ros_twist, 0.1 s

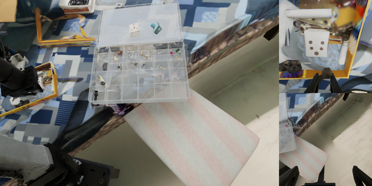R 278 -273 325, 47 0 -88, -1 -100 -1, 93. L 212 429 53, 6 2 -100, 54 -84 1, 22. Camera 54 -6 559, 37 17 -91, 20 -97 -10

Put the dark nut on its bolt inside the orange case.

right_twist: {linear: {x: 0.000, y: 0.000, z: 0.000}, angular: {x: 0.00, y: 0.00, z: 0.00}}
right_gripper: {position: 0.093}
left_twist: {linear: {x: 0.003, y: -0.002, z: -0.022}, angular: {x: 0.00, y: 0.00, z: 0.00}}
left_gripper: {position: 0.018}
